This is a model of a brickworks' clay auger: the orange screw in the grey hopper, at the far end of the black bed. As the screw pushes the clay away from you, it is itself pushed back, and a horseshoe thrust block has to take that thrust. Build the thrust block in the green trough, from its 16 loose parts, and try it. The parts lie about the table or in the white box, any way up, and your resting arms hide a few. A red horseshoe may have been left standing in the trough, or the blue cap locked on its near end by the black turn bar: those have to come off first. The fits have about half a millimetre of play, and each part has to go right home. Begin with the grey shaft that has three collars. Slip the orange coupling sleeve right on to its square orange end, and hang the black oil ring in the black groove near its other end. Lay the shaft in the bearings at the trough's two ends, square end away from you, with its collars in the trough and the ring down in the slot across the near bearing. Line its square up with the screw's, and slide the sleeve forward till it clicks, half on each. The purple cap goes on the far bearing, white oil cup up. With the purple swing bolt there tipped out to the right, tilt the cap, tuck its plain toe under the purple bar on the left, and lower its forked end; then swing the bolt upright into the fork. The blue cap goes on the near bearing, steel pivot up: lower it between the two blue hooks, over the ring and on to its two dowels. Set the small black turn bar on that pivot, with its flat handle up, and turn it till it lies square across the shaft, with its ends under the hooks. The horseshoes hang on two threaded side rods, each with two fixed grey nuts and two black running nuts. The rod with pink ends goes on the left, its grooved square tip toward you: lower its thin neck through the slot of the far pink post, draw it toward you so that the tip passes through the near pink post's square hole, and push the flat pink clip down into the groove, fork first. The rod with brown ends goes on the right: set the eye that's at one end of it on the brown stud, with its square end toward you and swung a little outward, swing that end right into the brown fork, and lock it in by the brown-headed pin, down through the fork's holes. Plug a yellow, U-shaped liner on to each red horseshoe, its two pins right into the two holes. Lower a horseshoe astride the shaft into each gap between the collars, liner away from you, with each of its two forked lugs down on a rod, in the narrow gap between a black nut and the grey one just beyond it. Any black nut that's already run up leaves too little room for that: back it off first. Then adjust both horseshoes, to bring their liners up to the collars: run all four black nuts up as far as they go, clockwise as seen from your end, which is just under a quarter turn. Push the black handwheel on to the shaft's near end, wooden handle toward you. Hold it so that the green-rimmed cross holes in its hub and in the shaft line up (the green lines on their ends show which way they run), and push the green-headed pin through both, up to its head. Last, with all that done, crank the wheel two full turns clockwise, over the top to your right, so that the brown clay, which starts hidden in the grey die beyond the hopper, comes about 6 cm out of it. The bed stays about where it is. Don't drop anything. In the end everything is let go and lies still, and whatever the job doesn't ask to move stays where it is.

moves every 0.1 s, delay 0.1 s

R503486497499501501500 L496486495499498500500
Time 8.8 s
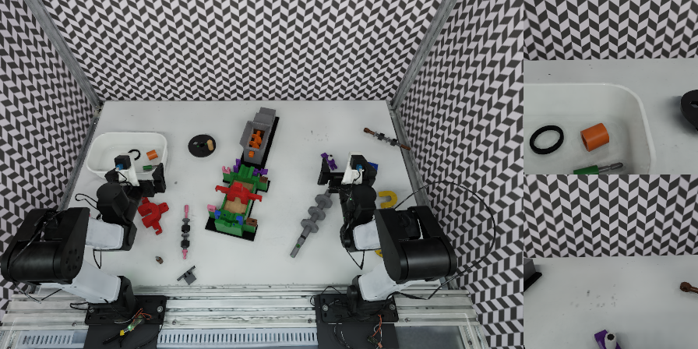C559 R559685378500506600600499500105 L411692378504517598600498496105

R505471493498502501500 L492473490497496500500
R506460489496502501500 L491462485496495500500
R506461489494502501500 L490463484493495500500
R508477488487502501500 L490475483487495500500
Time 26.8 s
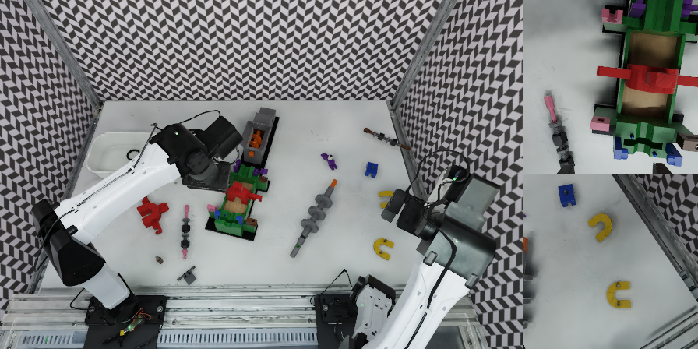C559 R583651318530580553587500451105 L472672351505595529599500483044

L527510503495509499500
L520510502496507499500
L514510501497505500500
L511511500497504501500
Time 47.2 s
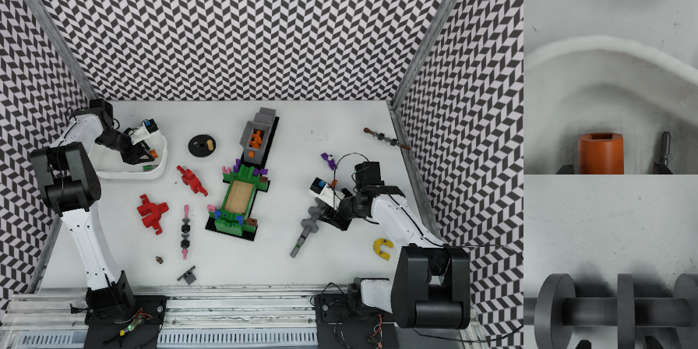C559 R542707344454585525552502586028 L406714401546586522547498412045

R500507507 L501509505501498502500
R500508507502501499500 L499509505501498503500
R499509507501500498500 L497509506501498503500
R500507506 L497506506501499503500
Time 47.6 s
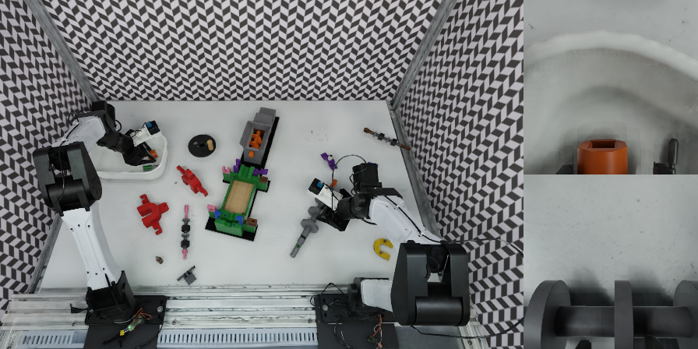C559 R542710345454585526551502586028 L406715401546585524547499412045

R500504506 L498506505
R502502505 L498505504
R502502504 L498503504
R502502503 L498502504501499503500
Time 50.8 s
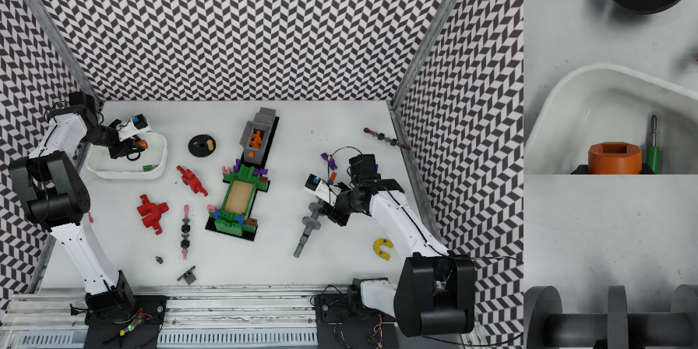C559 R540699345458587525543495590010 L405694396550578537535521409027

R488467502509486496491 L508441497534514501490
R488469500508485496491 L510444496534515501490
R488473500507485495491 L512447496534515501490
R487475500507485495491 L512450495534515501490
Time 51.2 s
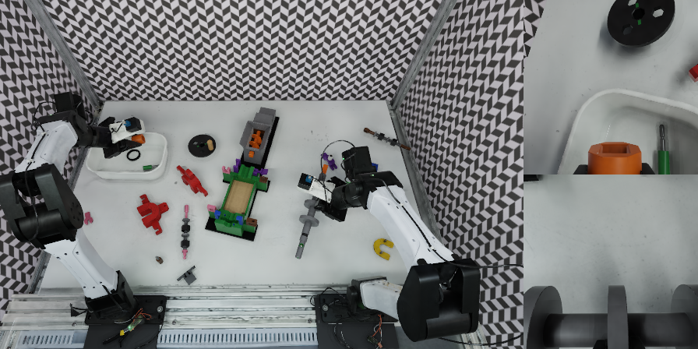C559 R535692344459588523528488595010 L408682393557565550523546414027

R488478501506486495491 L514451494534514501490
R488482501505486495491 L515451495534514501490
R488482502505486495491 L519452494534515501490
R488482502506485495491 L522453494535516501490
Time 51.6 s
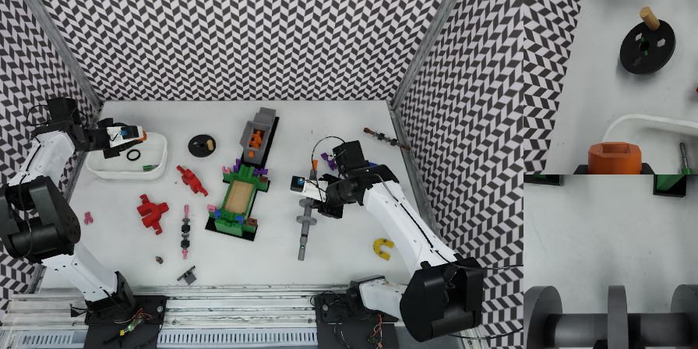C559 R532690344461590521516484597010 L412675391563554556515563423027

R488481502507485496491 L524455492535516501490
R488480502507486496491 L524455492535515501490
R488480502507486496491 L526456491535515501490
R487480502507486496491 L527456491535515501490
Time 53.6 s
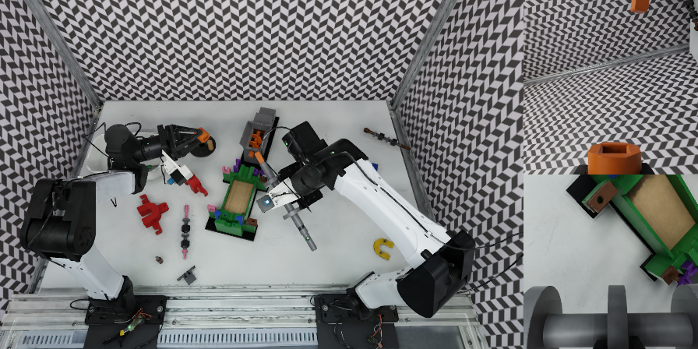C559 R512674341470593518447467578010 L464658376597490523503596529027

R495485501504491497491 L525484491523500497490
R494485501504492497491 L526485492522499496490
R494485501504492498491 L524484494520499496490
R496487501504495499491 L513482498517497496490
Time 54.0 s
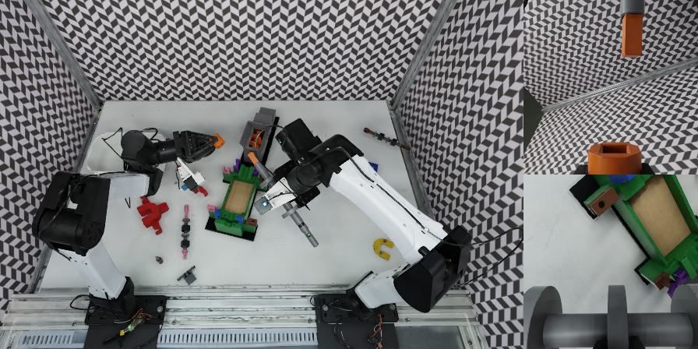C559 R510672341472594518440468573010 L474659372598487514506590542027

R497488500504495500491 L507482499514496496490
R496488501503495500491 L505485497511495496490
R494487501503495500491 L506487496509496496490
R494487502503495501491 L506490495507496497490
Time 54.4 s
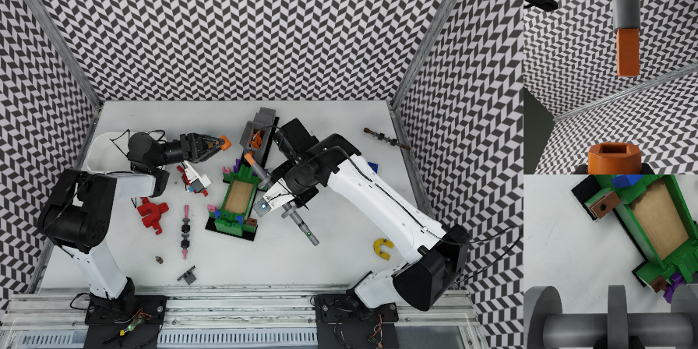C559 R510671341472594518437468571010 L476658371598485512507588547027

R494487501503495501491 L504492496505496497490
R495488501503496501491 L504494495505496497490
R494488501503496501491 L504494495504496497490
R494488501503496501491 L503494495504496497490
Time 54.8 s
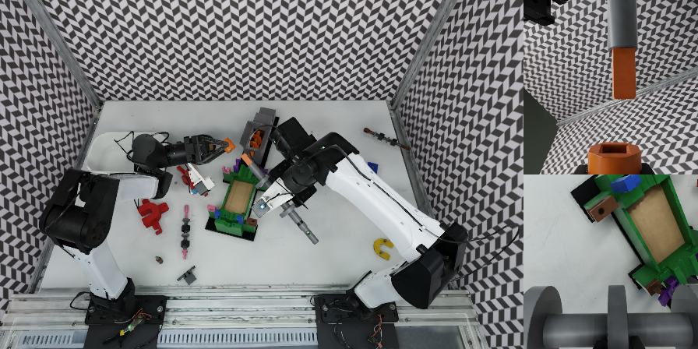C559 R508671340472594518435468569010 L478659369598485511508587548027

R496489502503496501491 L501493497505495497490
R497489502503497501491 L499491499505495497490
R498489502502498501491 L498489501505495497490
R498489502502498501491 L498489501505495497490
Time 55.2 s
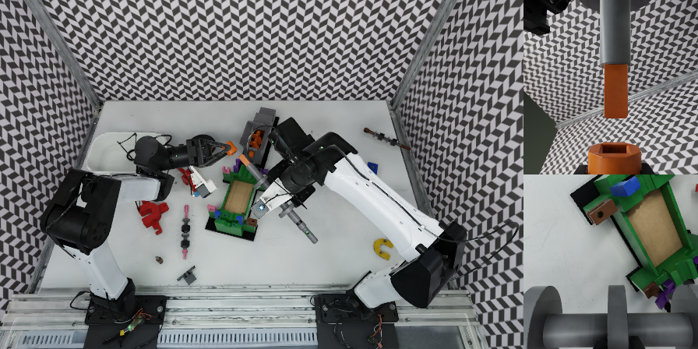C559 R508671340471594517434467568010 L479660369598486511508587548027

R498489502502498501491 L498489501505495497490
R498491502 L498489501504495497490
R499496501 L498489500504496497490
R500499500 L499490498504497498490
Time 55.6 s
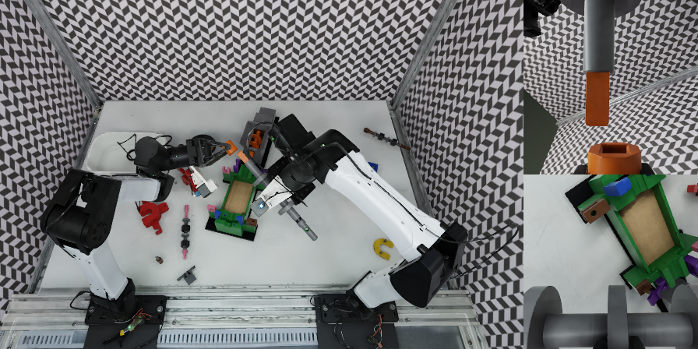C559 R507668341470594519433466566010 L479659369598484514507587549027

L499490498504499498490
L499491497503500499490
L499493498
L499495499
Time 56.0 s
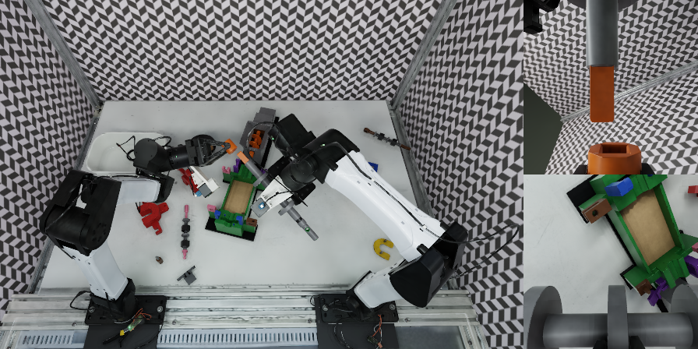C559 R507668341471594518433466566010 L479658369597483515507585552027

L500498499
L500500500
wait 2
L502501499
L505501497500501499490
L505501496
L507502495
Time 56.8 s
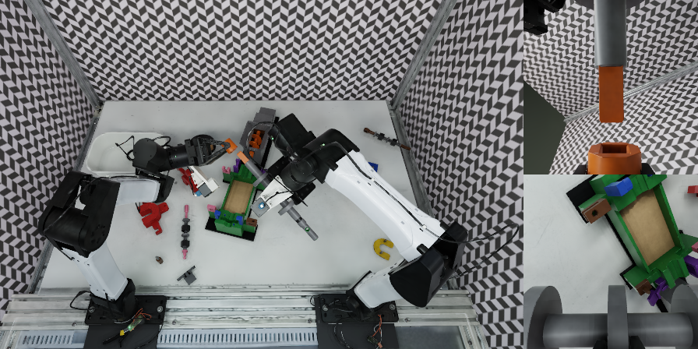C559 R507668341471594519433466566010 L479657368597482513508584553028

L507503496500500498490
L506504497
L504505499
L501507502
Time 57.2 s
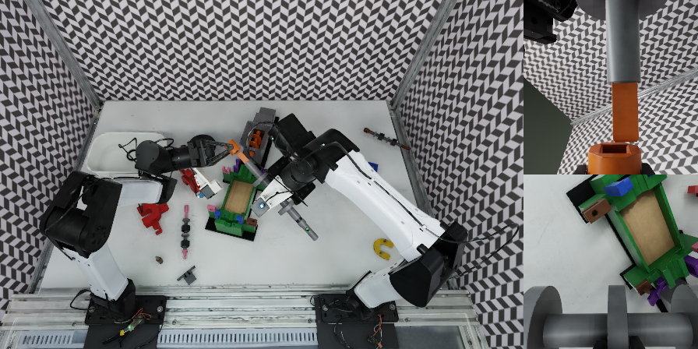C559 R507668341471594519433466566010 L481655366597480512510583555028

L500508503497499500490
L501509502497499500490
L501509503497499500490
L501509503497499500490
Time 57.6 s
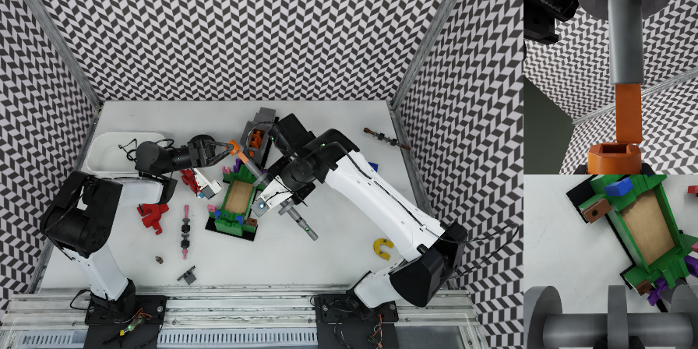C559 R507668341471594519433466566010 L481656366597480513510583555028

L501508503
L501507502
L501504500
hold
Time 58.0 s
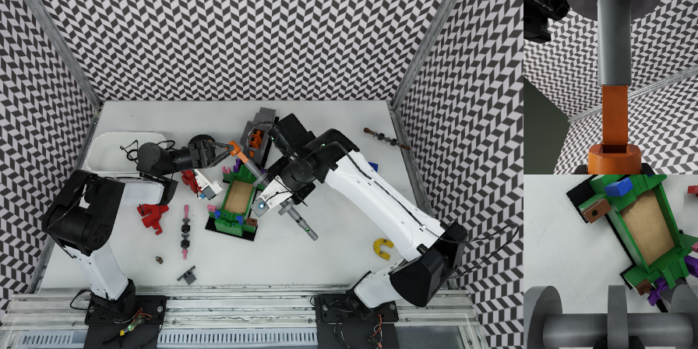C559 R507668341471594519433466566010 L481657367597480514510584553028

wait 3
L502501498
L504502496
L503502497
L504502495
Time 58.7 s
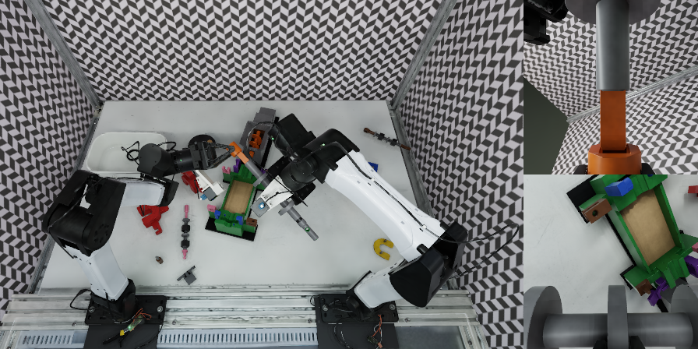C559 R507668341471594518433466566010 L482658367597480515510585552028

L506502493
L506502493
L507502492
R498499501 L507503491502502502490
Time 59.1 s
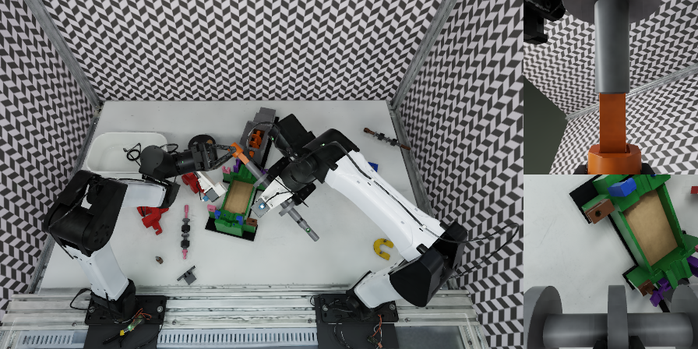C559 R507668341471594518433467566010 L483658366597479515510585552028

R498498501 L505503492
L504503493
L504503494
L504502494
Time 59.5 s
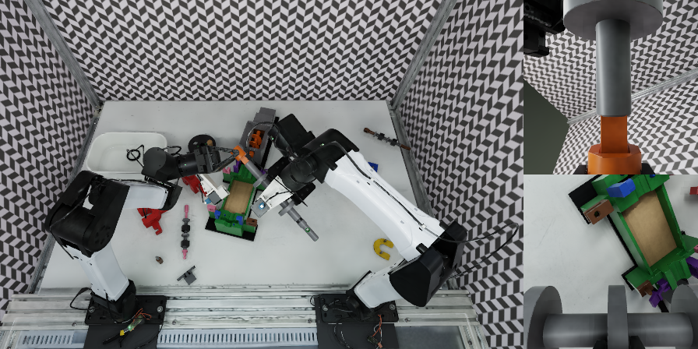C559 R507668341471594518433467566010 L485659364597480514510584553028

L504502493
L504502493
L503502494
R500498501 L504502493
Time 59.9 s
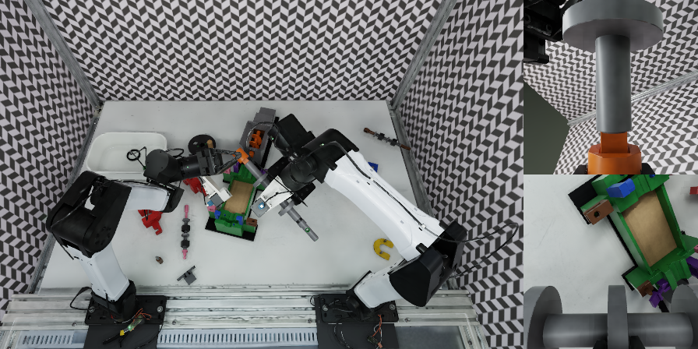C559 R507668341471594518433467566010 L487660363597479514510584553028

L504502493
L503502494
L502501495
L500500496
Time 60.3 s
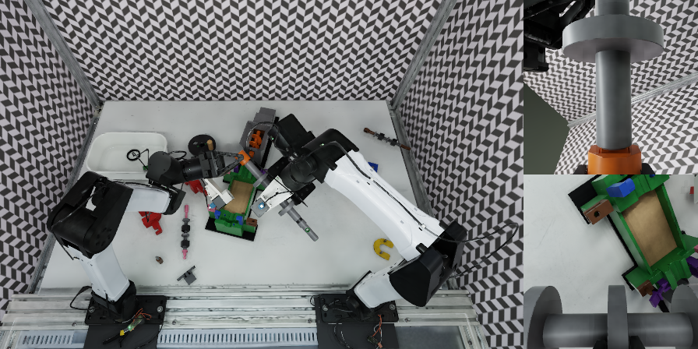C559 R507668341471594518433467566010 L487660362597479514510584553028

L500500497
L500500497
L500500497
L500501497
L500501497
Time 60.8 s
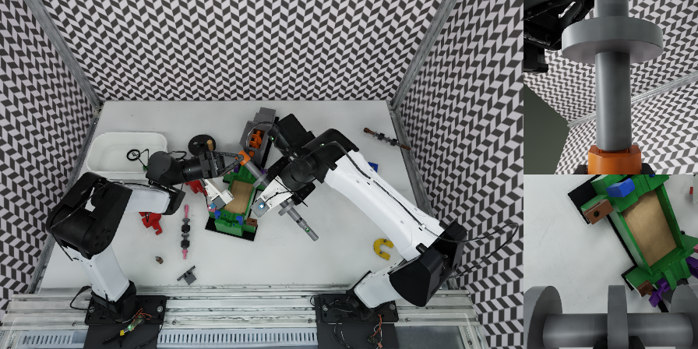C559 R507668341471594518432466566010 L487660362597480514509584554028

L500501497
L501501498
L501501498
hold
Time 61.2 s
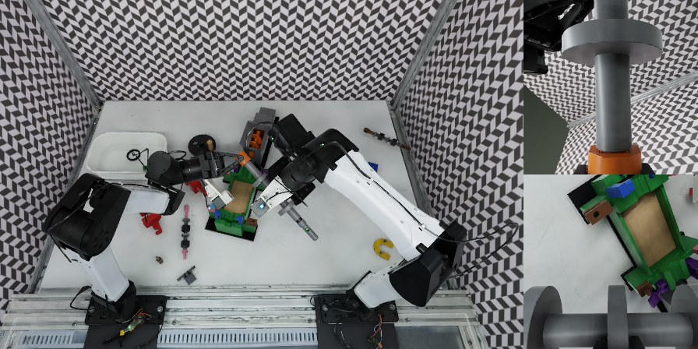C559 R507668341471594518432466566010 L487660361597480514509584554028

hold
L500500499499501500514
L500500499499501500514
L500500499499501500512
R503503497 L500497501
R503503497 L499496501
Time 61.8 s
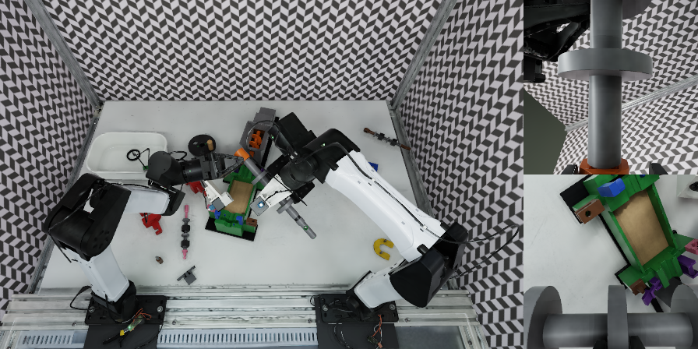C559 R506667342469593520433464565010 L488661361597482513509585552040

R503503497 L499496502
R503503497 L499497502
R503503497 L499497502
R503503497 L499497502
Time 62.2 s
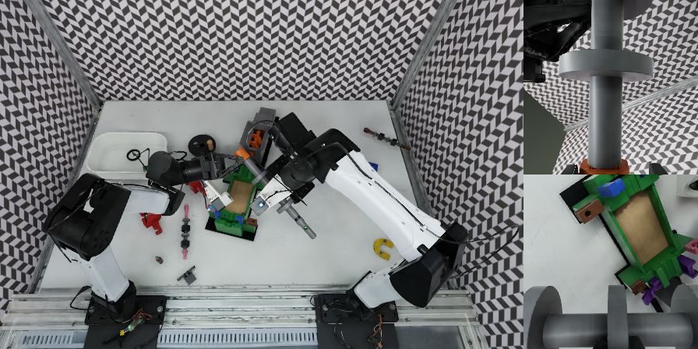C559 R506667342469593520433464565010 L488661361597482513509585551040

R503503497 L500497502
R503503497 L500497502
R502503497 L500497502
R502502498 L500498502
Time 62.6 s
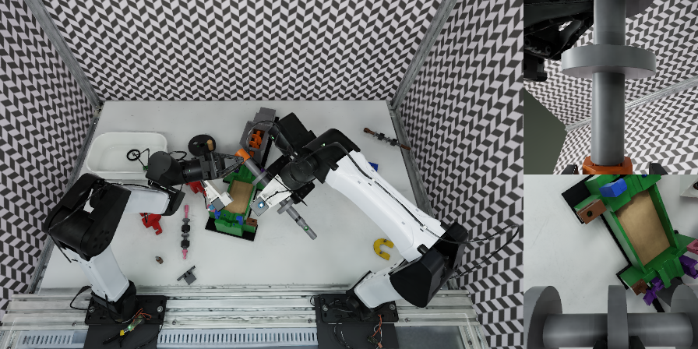C559 R507667341470593519433465566010 L488661360597481513510585552040

R501502499 L500498502
R501502499 L500499502
hold
hold
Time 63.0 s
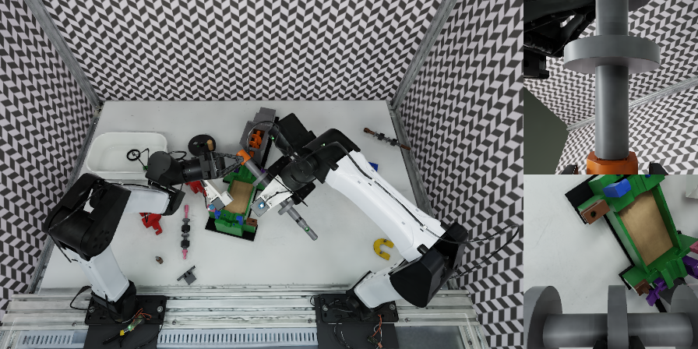C559 R507668341470594519433465566010 L488660361597481513510584553040

hold
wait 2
L488501502500500500524
L476501502500501501524
L469497505497501500512
